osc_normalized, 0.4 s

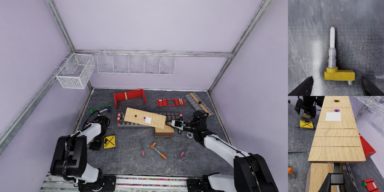R 307 -96 174, 30 92 -26, 89 -17 43, 20. L 212 379 23, -10 42 -90, 99 1 -10, 74. Camera -51 50 859, 64 1 -77, 3 -100 1

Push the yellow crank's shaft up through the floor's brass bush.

[0.000, 0.000, 0.000, 0.000, 0.000, 0.000, 1.00, -0.002, 0.003, 0.000, 0.000, -0.004, -0.001, -0.63]
